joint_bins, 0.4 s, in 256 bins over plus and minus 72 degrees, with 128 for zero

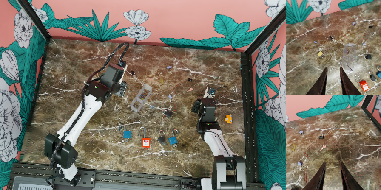R joints 5 93 43 8 8 16, 418 -290 84, 74 -7 -66, -20 -97 -12, 33. L joints -25 108 99 -52 0 -6, 429 111 194, 45 -20 -87, -32 -95 5, 29. Camera 61 -17 1226, 30 2 -95, 8 -100 0

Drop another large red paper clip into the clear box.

135 145 164 90 131 153 84 153 100 87 146 128 128 78
